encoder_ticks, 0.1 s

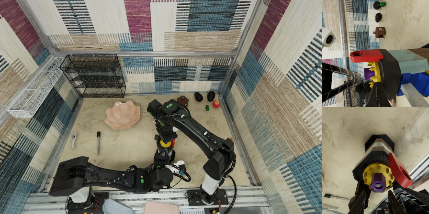R joints 43 97 103 -91 0 107, 229 -94 213, 4 5 -100, -90 -44 -6, 34. L joints -87 99 57 12 -65 61, 181 -94 176, 92 -31 -23, -23 6 -97, 0. Camera -132 -73 893, 64 -1 -77, -3 -100 -1
2542,3152,3218,1011,2051,3263,34,1062,3177,2698,2179,1313,2744,0

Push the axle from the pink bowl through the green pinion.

2540,3131,3236,1001,2055,3190,34,1022,3146,2716,2053,1212,2652,0
